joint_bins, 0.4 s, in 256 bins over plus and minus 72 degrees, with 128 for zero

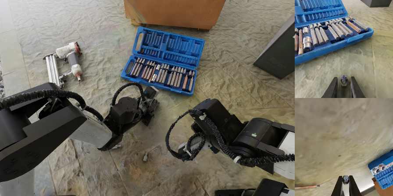R joints 41 68 33 -34 19 -92, 216 -192 58, 47 -2 -88, 69 64 35, 11. L joints -46 124 43 60 1 0, 340 -44 16, 64 -68 -36, -73 -68 0, 21. Camera 54 -5 549, 50 -2 -87, -3 -100 0

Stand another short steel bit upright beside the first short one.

124 127 109 185 118 178 0 128 106 111 120 127 129 56
